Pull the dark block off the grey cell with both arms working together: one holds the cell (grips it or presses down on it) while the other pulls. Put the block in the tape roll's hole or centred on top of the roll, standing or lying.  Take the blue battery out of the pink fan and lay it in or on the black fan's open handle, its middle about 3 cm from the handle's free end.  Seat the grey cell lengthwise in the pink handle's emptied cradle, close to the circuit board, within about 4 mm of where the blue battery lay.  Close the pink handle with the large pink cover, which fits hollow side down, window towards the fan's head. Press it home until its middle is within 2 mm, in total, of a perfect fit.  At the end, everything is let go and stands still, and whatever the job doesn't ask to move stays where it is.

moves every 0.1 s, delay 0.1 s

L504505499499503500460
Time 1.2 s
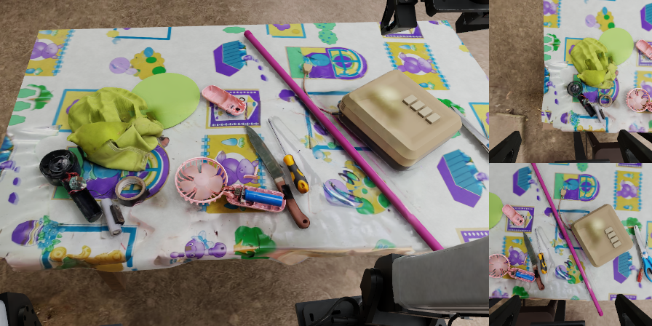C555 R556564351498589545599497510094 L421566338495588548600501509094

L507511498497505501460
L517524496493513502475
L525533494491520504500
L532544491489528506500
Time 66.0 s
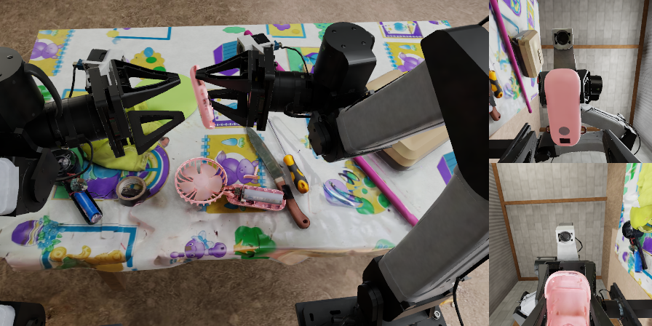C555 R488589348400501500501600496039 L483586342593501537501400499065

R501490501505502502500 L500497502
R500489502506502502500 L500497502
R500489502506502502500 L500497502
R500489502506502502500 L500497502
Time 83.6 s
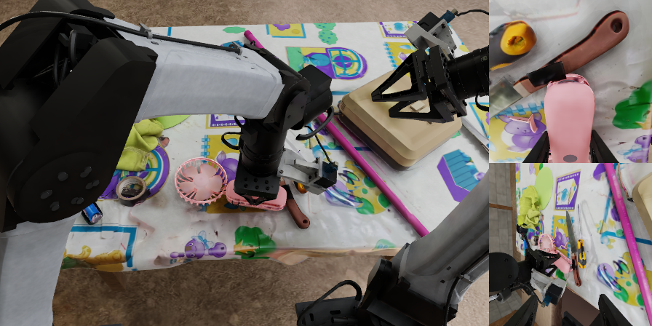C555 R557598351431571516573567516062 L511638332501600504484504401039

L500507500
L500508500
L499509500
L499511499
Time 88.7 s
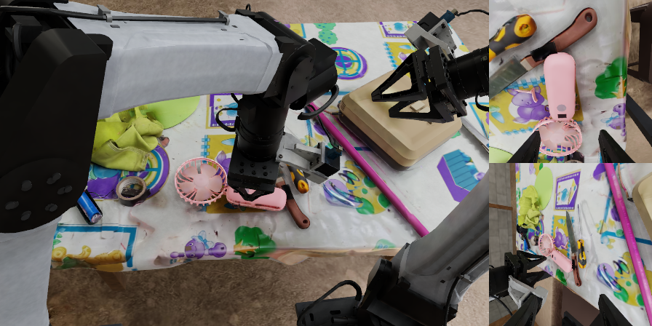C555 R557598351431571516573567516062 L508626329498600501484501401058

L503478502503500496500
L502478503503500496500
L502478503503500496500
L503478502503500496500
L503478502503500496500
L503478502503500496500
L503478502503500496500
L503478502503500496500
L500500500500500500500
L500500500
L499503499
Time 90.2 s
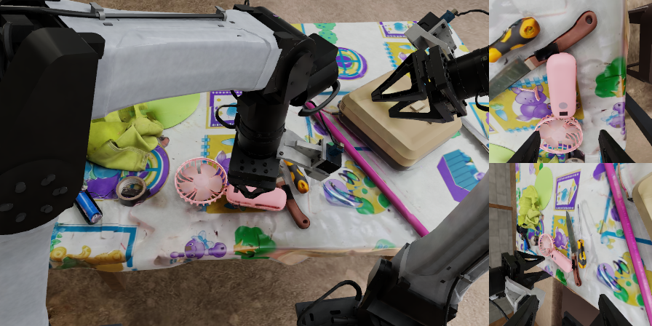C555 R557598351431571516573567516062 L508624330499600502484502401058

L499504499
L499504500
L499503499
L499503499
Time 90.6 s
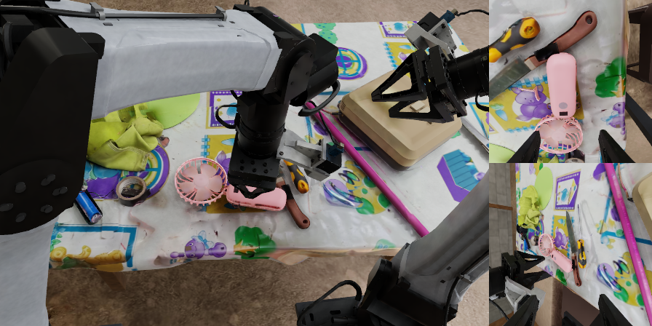C555 R557598351431571516573567516062 L508624330499600502484502401058

L499503499
L499503499
L499503499
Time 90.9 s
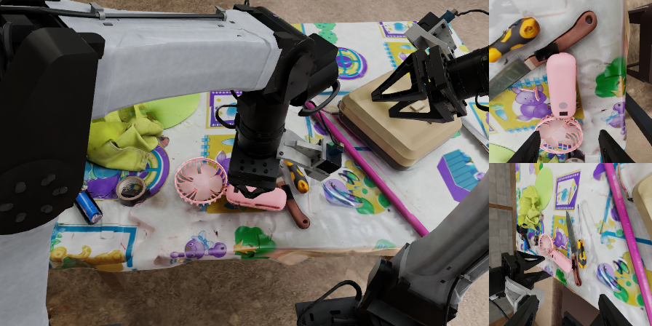C555 R557598351431571516573567516062 L508624330499600502484502401058

done
